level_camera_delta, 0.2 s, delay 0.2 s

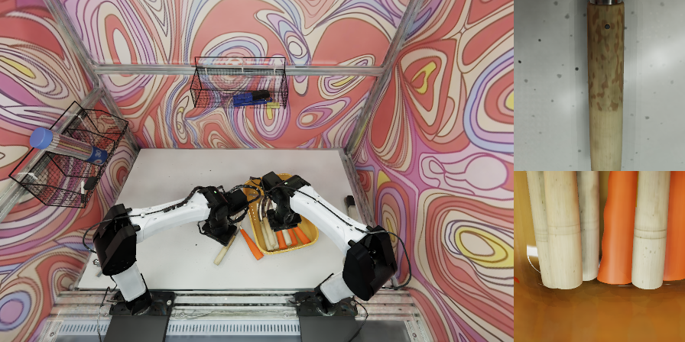R 89 729 351, 0 100 3, 97 -1 22, 32. L -124 777 326, -4 100 -5, 88 1 -48, 47. Camera 883, 0 77 64, 100 0 0

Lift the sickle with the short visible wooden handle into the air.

R504504495496500499502 L496552487505499496499
